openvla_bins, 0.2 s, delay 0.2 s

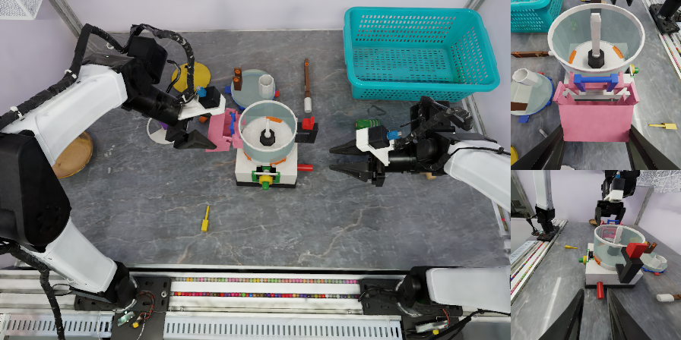R 166 -23 608, -95 0 31, 9 -95 31, 30. L -95 -87 655, 73 30 61, -7 93 -37, 71. Camera 693, -3 -38 -92

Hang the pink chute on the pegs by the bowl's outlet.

128 128 128 128 128 128 83 131 128 128 128 128 128 79
